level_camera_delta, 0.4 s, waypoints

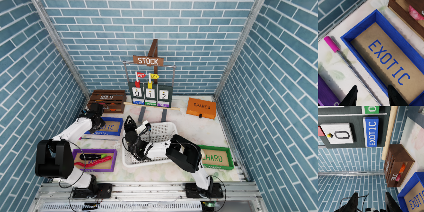R -171 680 465, -24 1 97, 0 100 -1, 40. L -414 776 474, -39 85 35, 67 0 74, 46. Camera 893, 0 76 64, 100 -1 0

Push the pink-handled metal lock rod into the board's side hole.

R498504499500500499499 L445522475493443482501
